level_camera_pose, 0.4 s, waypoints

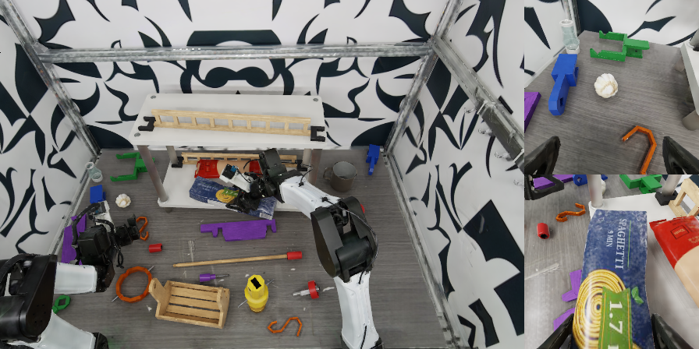R -94 777 552, -78 60 20, 24 -1 97, 69. L -443 813 485, -20 40 89, 97 -6 25, 93. Camera 889, 0 77 63, 100 1 0
R476694388422560520524499597069 L389703371480540589597494525093

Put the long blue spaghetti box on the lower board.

R477703387421559514520503598028 L389703371480540589597494524093
